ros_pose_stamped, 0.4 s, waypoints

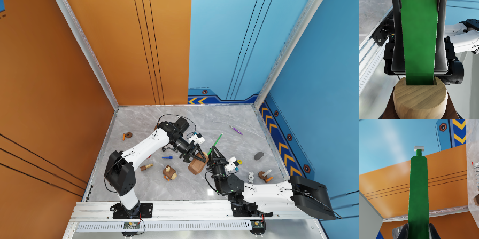R 223 -105 237, 99 10 10, 7 32 -95, 23. L 155 -36 255, -57 -76 -30, -8 -31 95, 52. Camera -113 53 892, 63 0 -78, -1 -100 -2
right_pose: {position: {x: 0.2227, y: -0.1047, z: 0.2367}, orientation: {x: -0.420, y: 0.522, z: -0.405, w: 0.622}}
right_gripper: {position: 0.0235}
left_pose: {position: {x: 0.1553, y: -0.0364, z: 0.2550}, orientation: {x: 0.779, y: -0.207, z: -0.222, w: 0.549}}
left_gripper: {position: 0.0522}

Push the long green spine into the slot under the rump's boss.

right_pose: {position: {x: 0.2182, y: -0.0870, z: 0.2370}, orientation: {x: -0.415, y: 0.483, z: -0.382, w: 0.670}}
right_gripper: {position: 0.0000}
left_pose: {position: {x: 0.1649, y: -0.0382, z: 0.2457}, orientation: {x: 0.790, y: -0.222, z: -0.193, w: 0.539}}
left_gripper: {position: 0.0112}
